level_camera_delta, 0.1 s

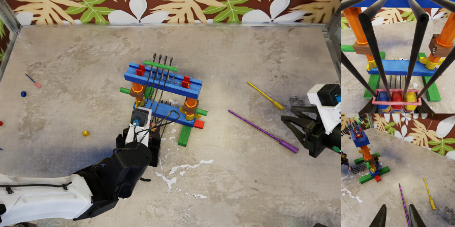R 263 535 281, -59 41 69, 76 1 65, 31. L -61 625 293, 26 40 88, 96 -1 -28, 43. Camera 720, -1 88 48, 100 1 0

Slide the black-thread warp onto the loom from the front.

R500500500500500500501 L512490511502502499457
